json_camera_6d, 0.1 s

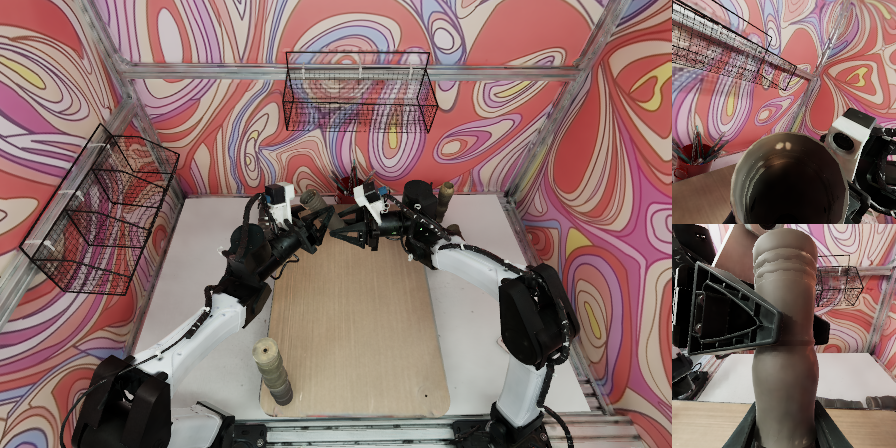R -1 6 764, -100 6 -3, -6 -75 66, 37. L -27 -31 723, 68 -64 37, 64 27 -72, 36. Camera 894, 1 -63 -78
{"right": {"position": [-0.001, 0.006, 0.764], "rotation": [-0.016, -0.664, -0.748, -0.065, -0.745, 0.663], "gripper": 0.037}, "left": {"position": [-0.027, -0.031, 0.723], "rotation": [-0.358, -0.723, -0.591, 0.641, 0.270, -0.719], "gripper": 0.036}}

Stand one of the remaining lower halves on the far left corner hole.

{"right": {"position": [-0.001, 0.006, 0.763], "rotation": [-0.016, -0.664, -0.748, -0.064, -0.746, 0.663], "gripper": 0.066}, "left": {"position": [-0.027, -0.031, 0.724], "rotation": [-0.359, -0.727, -0.585, 0.641, 0.264, -0.721], "gripper": 0.030}}
